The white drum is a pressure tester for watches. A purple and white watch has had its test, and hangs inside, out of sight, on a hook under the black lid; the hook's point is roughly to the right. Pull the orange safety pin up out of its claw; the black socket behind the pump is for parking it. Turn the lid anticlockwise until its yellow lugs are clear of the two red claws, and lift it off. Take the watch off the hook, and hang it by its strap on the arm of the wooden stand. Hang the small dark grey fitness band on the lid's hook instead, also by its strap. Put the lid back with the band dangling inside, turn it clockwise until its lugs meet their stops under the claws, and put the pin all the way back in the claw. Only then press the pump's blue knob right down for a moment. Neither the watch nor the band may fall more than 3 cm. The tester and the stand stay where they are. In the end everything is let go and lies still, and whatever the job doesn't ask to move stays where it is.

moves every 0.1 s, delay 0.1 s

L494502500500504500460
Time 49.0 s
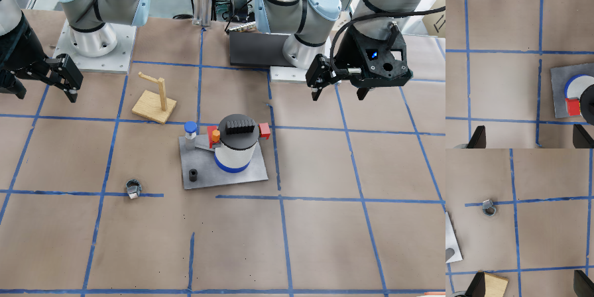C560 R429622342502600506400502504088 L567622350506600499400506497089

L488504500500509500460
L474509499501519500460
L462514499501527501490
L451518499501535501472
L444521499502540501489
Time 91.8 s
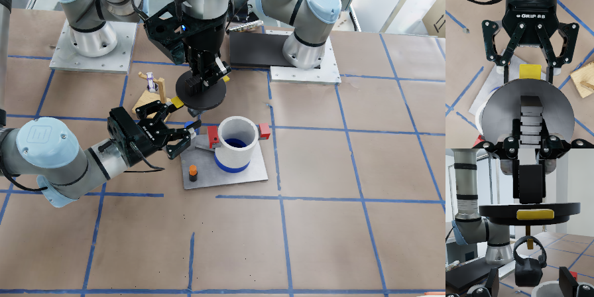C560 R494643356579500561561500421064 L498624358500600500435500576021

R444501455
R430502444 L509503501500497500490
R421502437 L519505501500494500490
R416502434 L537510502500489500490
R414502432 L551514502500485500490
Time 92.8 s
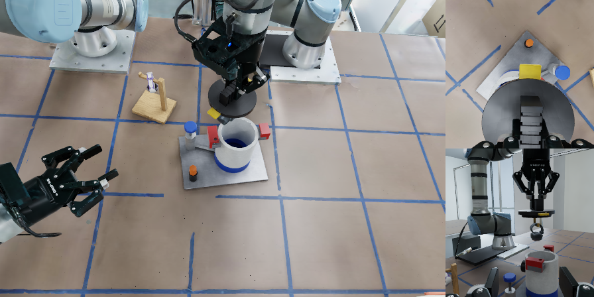C560 R452643323579500561561500421064 L517631358500600500422500562021

R472502480 L519559502500488500490
R484502489 L510562501500490500490
R492502495 L505564501500492500490
R496503497 L503558501500494500490
R498503499 L502552501500496500490
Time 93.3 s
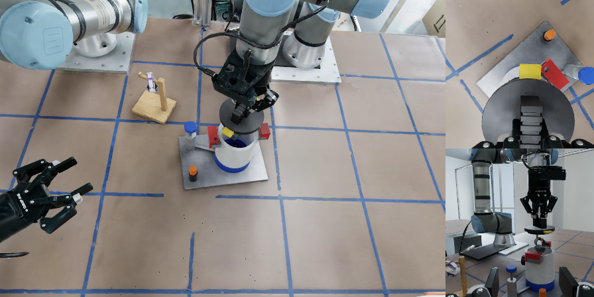C560 R444643317579500561561500421064 L523647358500600500414500552021

R498502499 L501537501
R499502500 L501525501
L500514501
L500508501
L500504500
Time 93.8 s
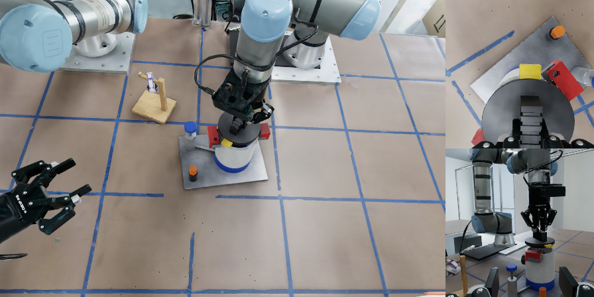C560 R443643317579500561561500421064 L523658358500600500413500549021

L500502500
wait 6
L501503500
L502506500
L502510500
L502513500
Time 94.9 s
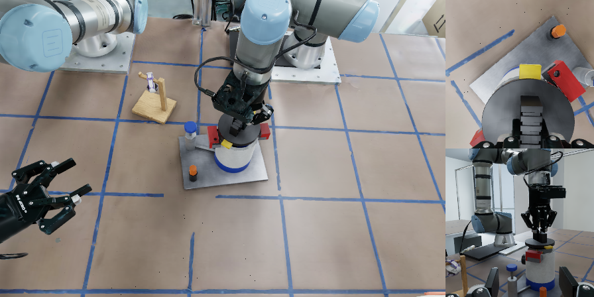C560 R443644317579500561561500421064 L523659358500600500413500549021

L501515500
L501516500
L501512500500505500490
L501508499500510500490
L500505499500517500490
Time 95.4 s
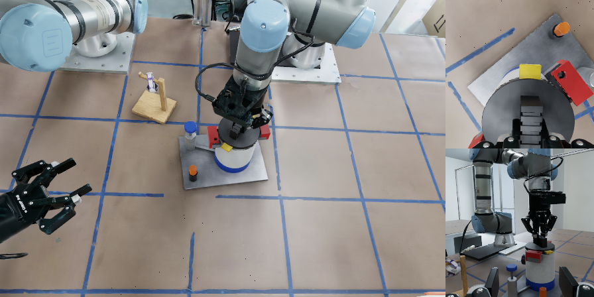C560 R443643317579500561561500421064 L523663358500600500413500550021

L500503499500521500490
L500502500500525500490
L500501500500526500490
L500500500500527500490
L500500500500528500490
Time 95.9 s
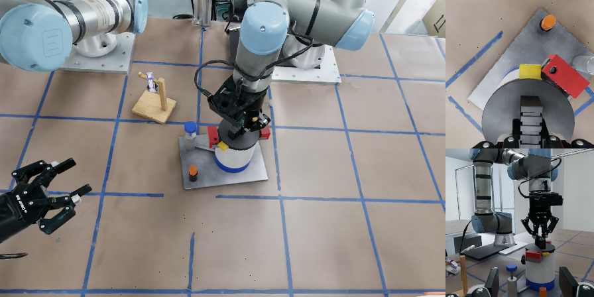C560 R443643317579500561561500421064 L523664358500600500426500568021

L500500500500528500490
L500500500500528500490
L500500500500528500490
L500500499500528500490
L500500499500528500490
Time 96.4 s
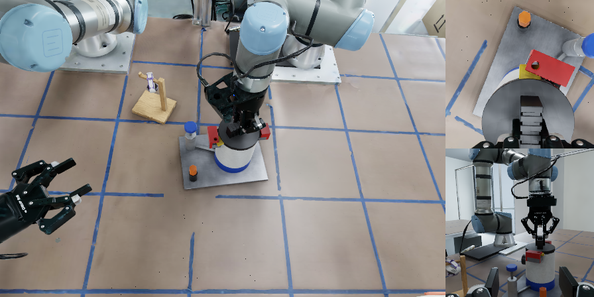C560 R443643317579500561561500421064 L523664358500600500449500586021

L500500499500528500490
L500500499500527500490
L500500499500525500490
L500499499500523500490
L500499499500521500490
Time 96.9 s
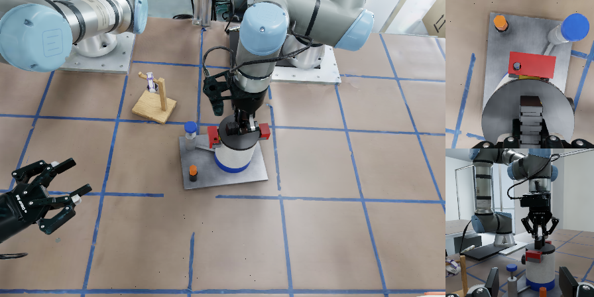C560 R443643317579500561561500421064 L523664358500600500475500597021

L500499499500519500490
L500499499500517500490
L500499499499513501490
L500499499499508501490
L500499499499505501523
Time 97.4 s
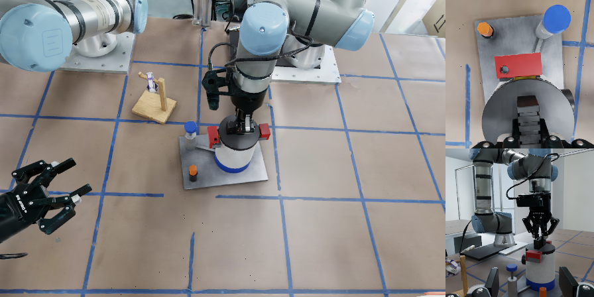C560 R443643317579500561561500421064 L523664358500600501494500600021

L500500500500502500523
L500500500500501500523
L500500500500501500523
L500500500500500500513
hold
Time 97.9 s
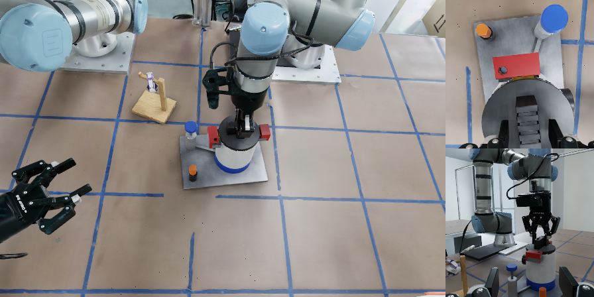C560 R443643317579500561561500421064 L524664358500600500497500600045

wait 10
L499489500
L499478500
L496467498
L493458496
L482464489500499500500
L472472483500498500500
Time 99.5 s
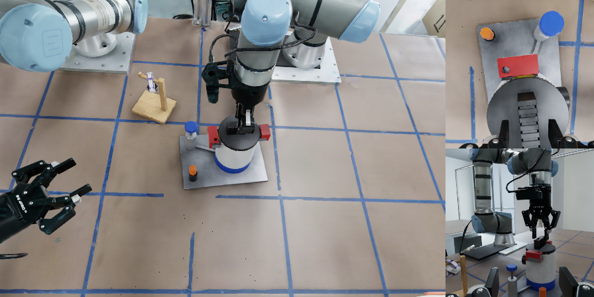C560 R443643317579500561561500421064 L523658358500600500496500600044

L454483471500496500500
L439493462500494500500
L434505458500494500500
L432514457500493500500
L442530464500494500500
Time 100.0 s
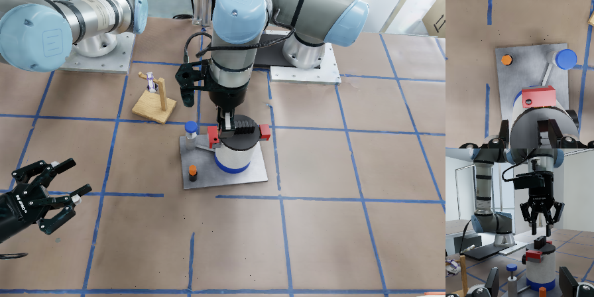C560 R443643317579500561561500421064 L509652349500600500492500600044

L452543471500495500500
L467561480
L479574488
L489572493
L495567498
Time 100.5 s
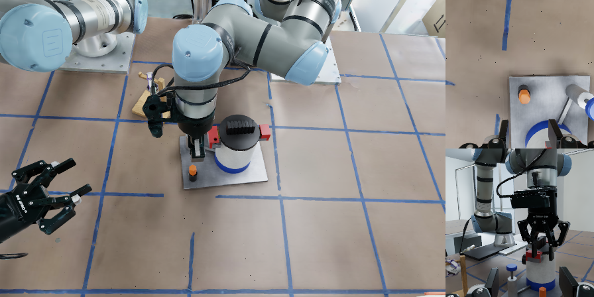C560 R443643317579500561561500421064 L496666341500600500487500599044

L498548500
L499531501
L499518501
L500509501
L500504501
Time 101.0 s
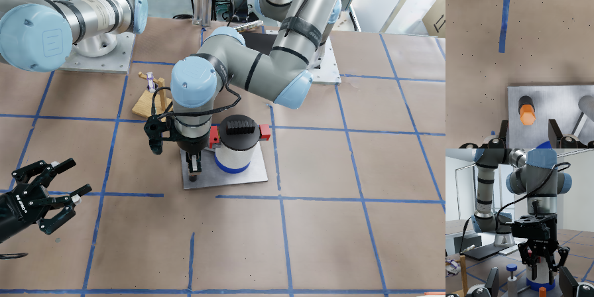C560 R443643317579500561561500421064 L495680340500600500487500599044

hold
hold
L500497500
L500497500
L500497500
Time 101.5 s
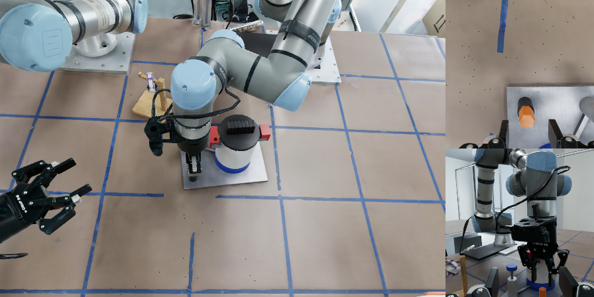C560 R443643317579500561561500421064 L495681341500600500487500599044

L500497499
L499497499
L499497499
L500499499
hold
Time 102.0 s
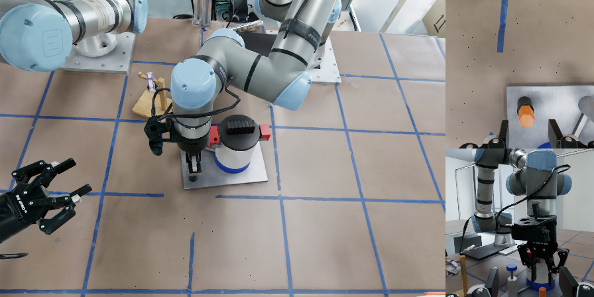C560 R443643317579500561561500421064 L495680341500600500487500599044

hold
hold
L500511499
L501521499
L501530500
L501536501
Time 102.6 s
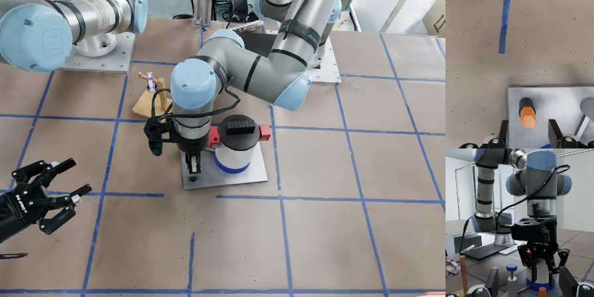C560 R443643317579500561561500421064 L494682340500600499487501599044

L501529501
L501521501
L501513501501500500460
L501508501501500500460
L501505501501500500460
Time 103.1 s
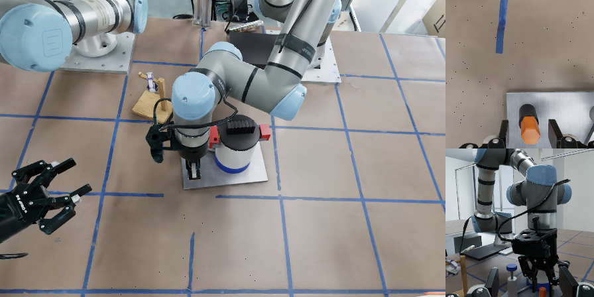C560 R443643317579500561561500421064 L495689340500600500487500599044

L500502501
L500500501500500500473
L500499501500500500481
L500499501500500500481
L500499501500500500481
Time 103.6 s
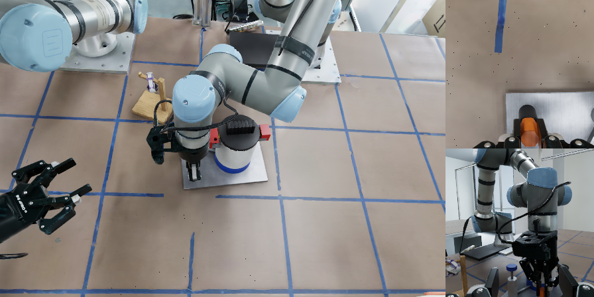C560 R443643317579500561561500421064 L495690340500600500487500599019

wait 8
L500490501
L500481501
L500466501
L499451499
L499432498
L499417498
L500411499
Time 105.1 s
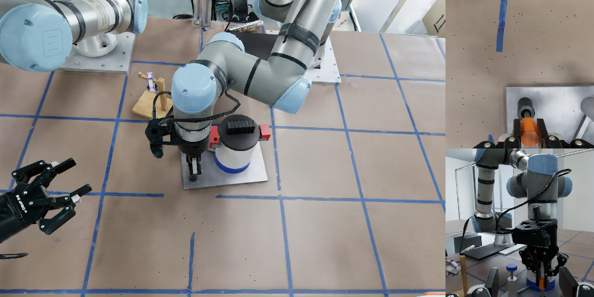C560 R443643317579500561561500421064 L495681340500600501487499599019

L500408500
L505421504
L510435509
L522455519
L534472528
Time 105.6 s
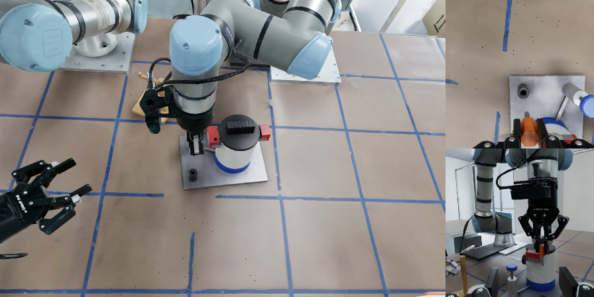C560 R443643317579500561561500421064 L496658341500600501487499599019

L538484532
L538493533
L528496524
L519497516
L510497509
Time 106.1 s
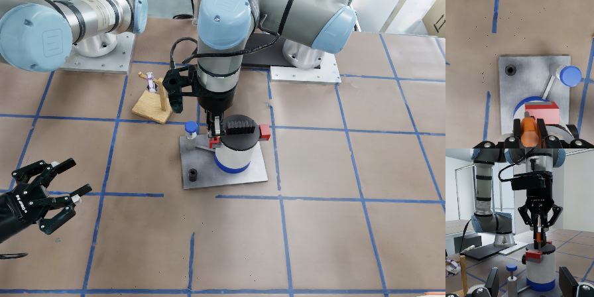C560 R443643317579500561561500421064 L506653349500600501487499599019

L505496504
L502496502
L501496501
L500496501
L500497500
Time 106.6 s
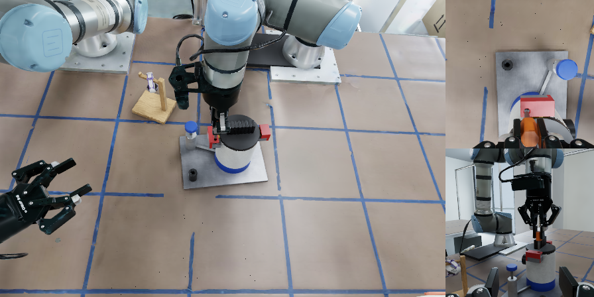C560 R443643317579500561561500421064 L508653351500600500487500599019

hold
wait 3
L500505500
L499509500
L499514500
L500519501
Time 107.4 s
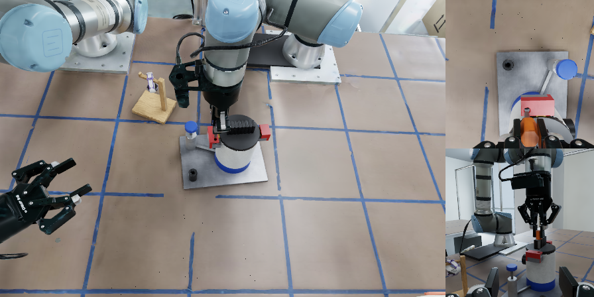C560 R443643317579500561561500421064 L508653351500600500487500599019

L500523501
L500524501
L500525501
L500526500
L500520500
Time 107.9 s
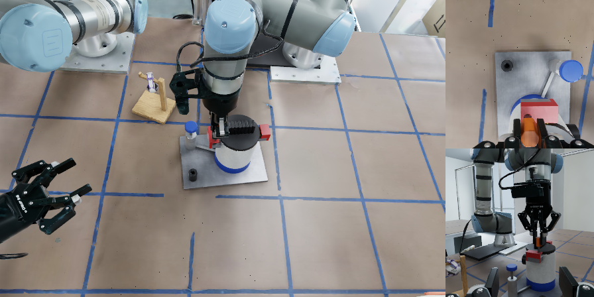C560 R443643317579500561561500421064 L508659351500600500487500599019

L500514500
L500509500500501500525
L500506500500501500525
L500504500500501500525
L500503501501500500525
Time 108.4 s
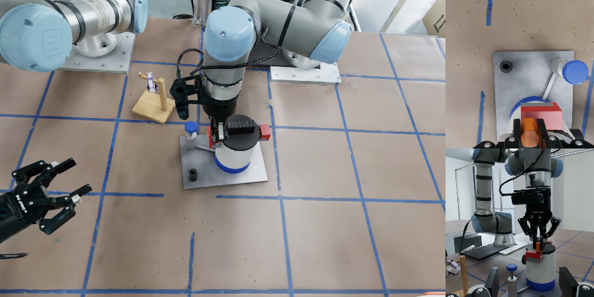C560 R443643317579500561561500421064 L508662351500600500487500599025

L500503501501500500514
L500502501
hold
hold
hold
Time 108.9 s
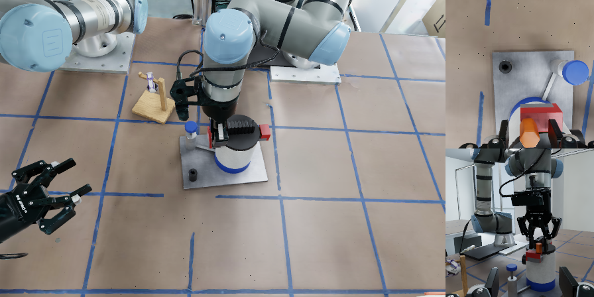C560 R443643317579500561561500421064 L508663351500600500488500599044

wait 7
L500488500
L500477500
L498469501
L496464502
L485473511500500500460
L474483520500500500460
L463496532500500500460
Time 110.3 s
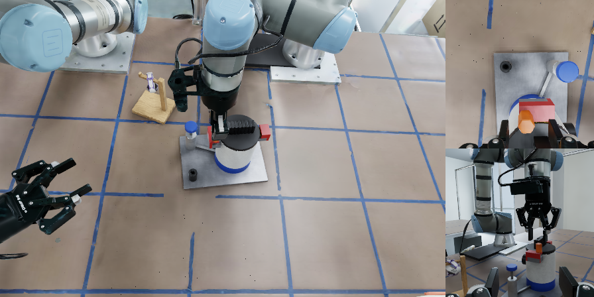C560 R443643317579500561561500421064 L507655352500600500487500599044

L455506543
L458520542500500500473
L464532539500500500489
L475546527
L485558518
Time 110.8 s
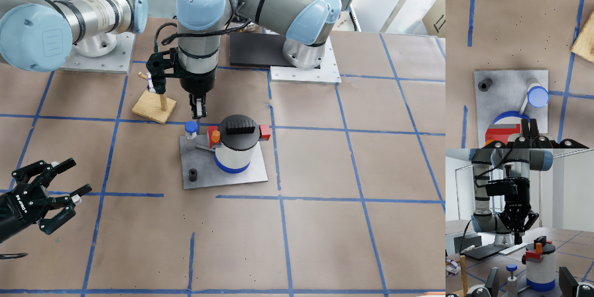C560 R443643317579500561561500421064 L495658362500600500487500599002

L492557510
L496553506
L498546504
L499541503
L500532502
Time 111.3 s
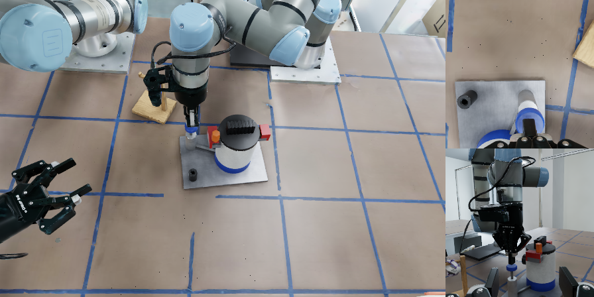C560 R443643317579500561561500421064 L492673365500600500487500599000

L500525502
L500519502
L501516502
L501512502
L501509502
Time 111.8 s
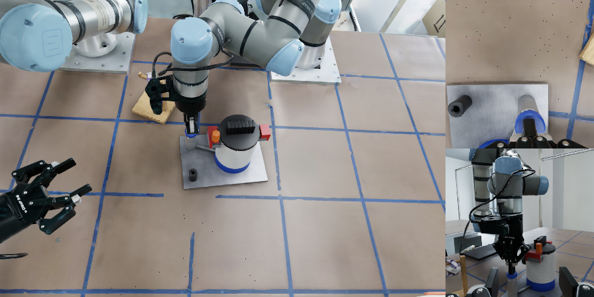C560 R443643317579500561561500421064 L492680365499600500487500599000

L501506502
L501504502
L501503502
L500503502
L500503502
L501503502
L501503502
L501503502
L501503502
L501503502
L501503502
L500503502
L500491502
L500478502
L501458502500500499540
